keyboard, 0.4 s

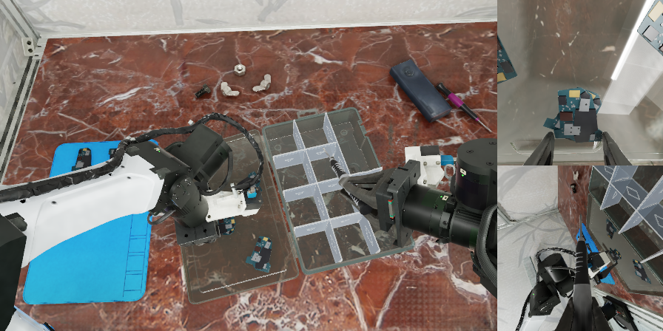R 110 528 233, -75 44 49, 22 87 -44, 13. L -115 699 238, 14 99 2, 21 -1 -98, 43. Camera 726, -5 89 46, 100 6 0

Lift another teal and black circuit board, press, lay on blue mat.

R> x13 L> a12 r38 i4 q13 l2 x43
